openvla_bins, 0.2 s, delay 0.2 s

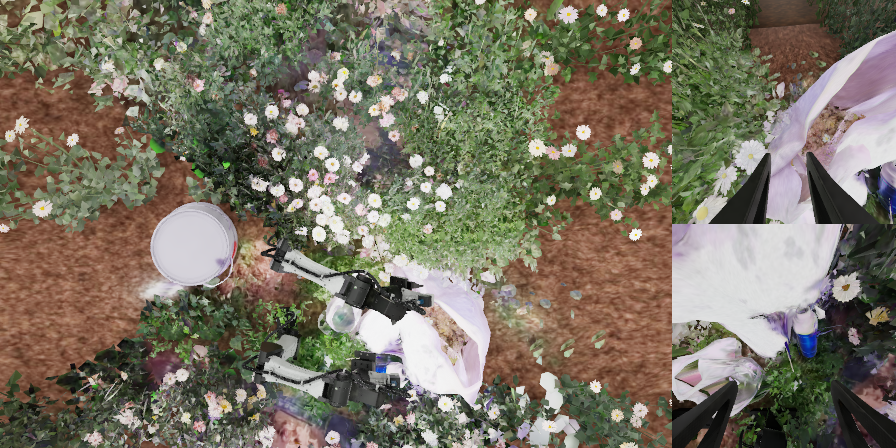R 110 442 1708, 43 -1 90, -1 100 2, 94. L 242 199 1643, 81 -2 59, -2 100 6, 36. Camera 2015, 2 2 -100

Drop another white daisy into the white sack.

128 128 128 128 128 128 255 113 116 129 128 128 115 99
